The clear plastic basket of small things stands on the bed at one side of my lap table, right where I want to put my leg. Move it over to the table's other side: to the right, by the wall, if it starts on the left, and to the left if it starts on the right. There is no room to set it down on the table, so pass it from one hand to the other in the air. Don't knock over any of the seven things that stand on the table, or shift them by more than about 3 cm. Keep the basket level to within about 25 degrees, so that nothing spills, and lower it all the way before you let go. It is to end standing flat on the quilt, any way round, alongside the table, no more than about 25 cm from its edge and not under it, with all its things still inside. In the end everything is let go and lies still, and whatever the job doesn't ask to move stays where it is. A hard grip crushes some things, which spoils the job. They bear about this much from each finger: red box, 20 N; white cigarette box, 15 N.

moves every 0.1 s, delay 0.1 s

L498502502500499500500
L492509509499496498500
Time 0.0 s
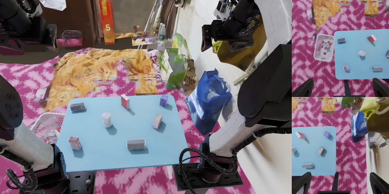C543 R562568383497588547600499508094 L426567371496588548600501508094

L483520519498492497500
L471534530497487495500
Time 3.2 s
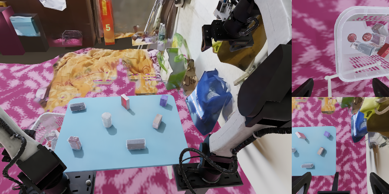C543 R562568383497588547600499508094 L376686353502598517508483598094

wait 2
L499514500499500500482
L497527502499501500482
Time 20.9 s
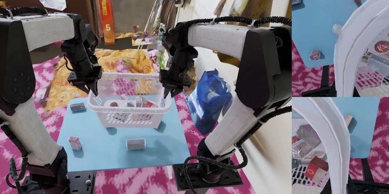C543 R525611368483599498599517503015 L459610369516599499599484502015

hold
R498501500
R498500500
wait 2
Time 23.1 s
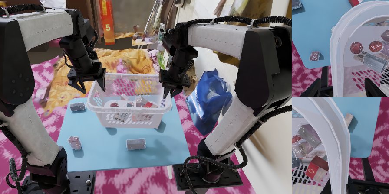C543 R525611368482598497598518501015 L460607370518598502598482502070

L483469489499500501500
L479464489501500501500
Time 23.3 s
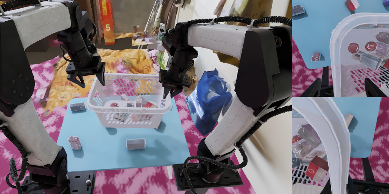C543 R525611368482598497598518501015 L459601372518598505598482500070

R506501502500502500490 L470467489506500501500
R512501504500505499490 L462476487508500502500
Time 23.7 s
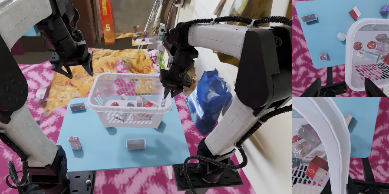C543 R526611369482598497598518499015 L449590371516597516599483501070

R529501507500512499490 L456501488504503501500
R530501507500512499490 L462505491503504500500
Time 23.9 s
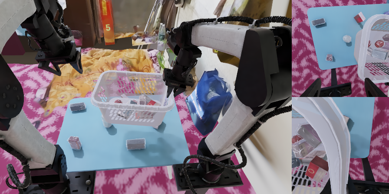C543 R529611371482598498598518494015 L441587370514597522599485502070

R535501504500514499490 L479505494501505499500
R540503503499515499490 L495505496500506498500
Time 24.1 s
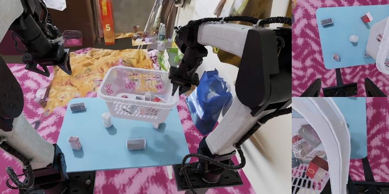C543 R534611373482598501597518486015 L434588368511597523599488502070

R537504501499514499490 L504503498500505497500
R539504499498515499490 L506503498499503496500
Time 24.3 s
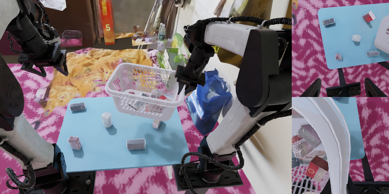C543 R540610374482598503596518477015 L432588368511597523599489500070

R540504496498515499490 L506503498499502496500
R536504495498513499490 L506503498499501496500
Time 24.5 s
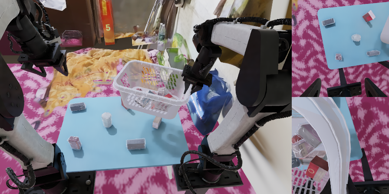C543 R546610375482598505593518468015 L432588368511597523599489499070

R537503491498514499490 L505504498499501496500
R538503488498515499490 L504502498499500497500
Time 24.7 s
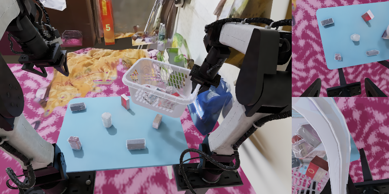C543 R553610375483598507590518459015 L433588368513597523599487498070

R534504487498513499490 L502501499
R536504485497515499490
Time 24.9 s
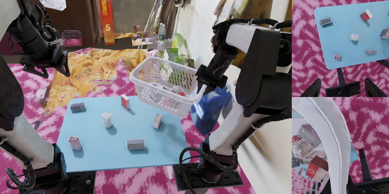C543 R559610375484598509586518452015 L434589367514596523599486497070

R536504483497515499490
R531505483497513499490
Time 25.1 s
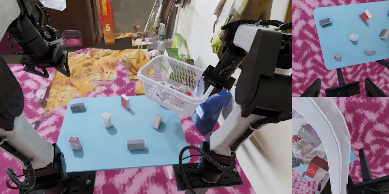C543 R565610374485598510581518444015 L434589368515596523599485497070

R533504479497515500490
R533504477497515500490
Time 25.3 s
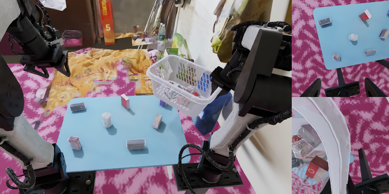C543 R571610372486598512575518437015 L434589368515596523599485497070

R528504478497513500490
R528505476497515500490
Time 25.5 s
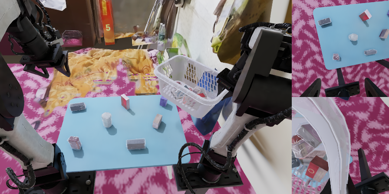C543 R577610369488598513569518430015 L434589368515596523599485497070

R527506473497515500490
R523507475497513501490
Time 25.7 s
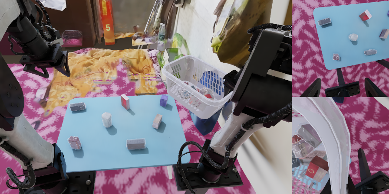C543 R582610367489598514563518424015 L434589368515596523599485497070

R525509473497515501490
R524512471497515501490
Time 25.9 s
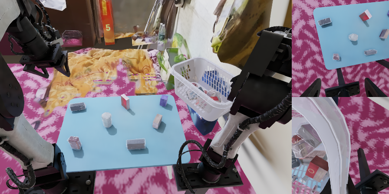C543 R587610363491598515555518418015 L434589368515596523599485497070

R520512474498513501490
R520515473498514500490
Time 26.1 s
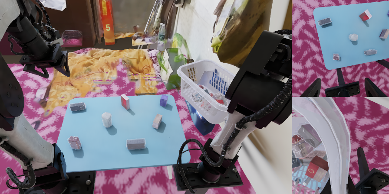C543 R590612359491599514547517413015 L434589368515596523599485497070

R520519473499514499490
R520520474499513499490
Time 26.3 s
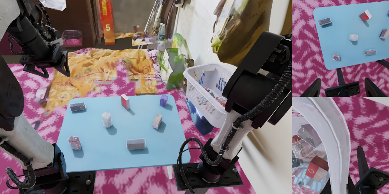C543 R593614355491599514539517410015 L434589368515596523599485497070

R520525475500513499490
R519530477500511498490
